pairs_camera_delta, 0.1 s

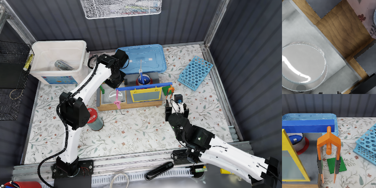R 151 36 801, -8 -70 71, 100 -10 2, 50. L -133 -54 944, -2 30 95, 56 -79 26, 13. Camera 923, -2 -46 -89

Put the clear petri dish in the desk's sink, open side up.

R: position x=+0 y=+0 z=+0 grip=+1 | L: position x=+5 y=-9 z=-22 rotation rx=+0.2 ry=-0.4 rz=-0.4 grip=-1
